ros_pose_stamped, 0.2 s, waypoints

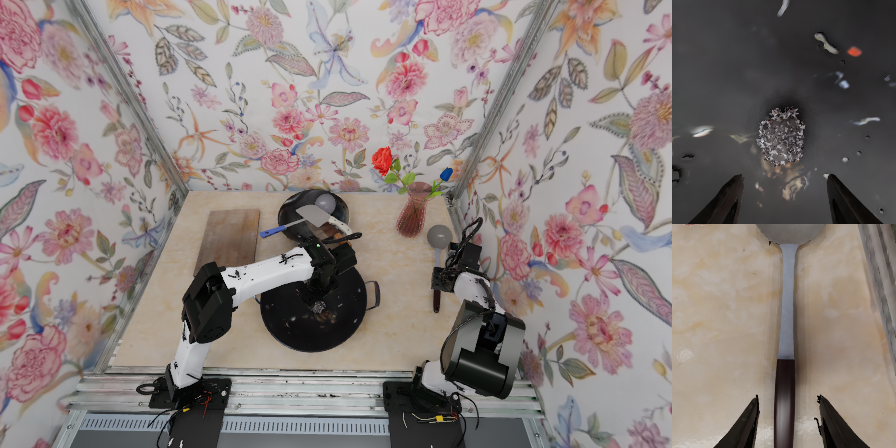R 317 -418 62, 47 -10 -87, -20 -98 0, 47. L 247 -17 83, 10 8 -99, 66 -75 1, 60. Camera -124 -72 875, 64 0 -77, 1 -100 1
right_pose: {position: {x: 0.3166, y: -0.4178, z: 0.0616}, orientation: {x: 0.963, y: -0.097, z: 0.249, w: 0.026}}
right_gripper: {position: 0.0468}
left_pose: {position: {x: 0.2466, y: -0.0169, z: 0.0830}, orientation: {x: -0.934, y: -0.352, z: -0.062, w: 0.020}}
left_gripper: {position: 0.0600}

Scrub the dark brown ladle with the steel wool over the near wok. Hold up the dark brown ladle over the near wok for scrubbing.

right_pose: {position: {x: 0.3217, y: -0.4180, z: 0.0513}, orientation: {x: 0.963, y: -0.105, z: 0.246, w: 0.027}}
right_gripper: {position: 0.0470}
left_pose: {position: {x: 0.2472, y: -0.0151, z: 0.0788}, orientation: {x: -0.942, y: -0.329, z: -0.063, w: 0.019}}
left_gripper: {position: 0.0603}
